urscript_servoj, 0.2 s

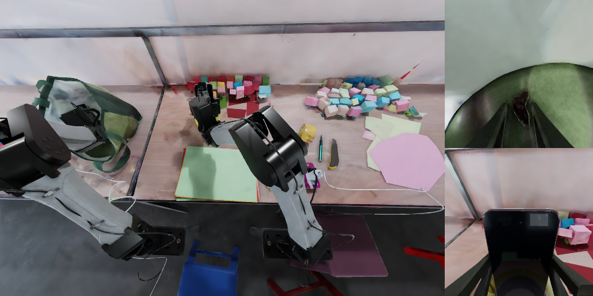R joints 39 137 85 38 31 7, 538 92 104, 97 12 -21, 12 -99 0, 77. L joints 38 128 70 22 -4 7, 434 582 20, 59 55 -59, 60 -79 -13, 38. Camera 56 -1 556, 47 2 -88, 2 -100 -1
servoj([0.6816, 2.3828, 1.4752, 0.6580, 0.5450, 0.1262]) # right
rq_move(41) # right
servoj([0.6630, 2.2341, 1.2235, 0.3784, -0.0738, 0.1155]) # left
rq_move(151) # left

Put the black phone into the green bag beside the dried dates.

servoj([0.6813, 2.3781, 1.4753, 0.6699, 0.5442, 0.1285]) # right
rq_move(154) # right
servoj([0.6595, 2.1824, 1.2101, 0.3701, -0.0849, 0.1137]) # left
rq_move(149) # left
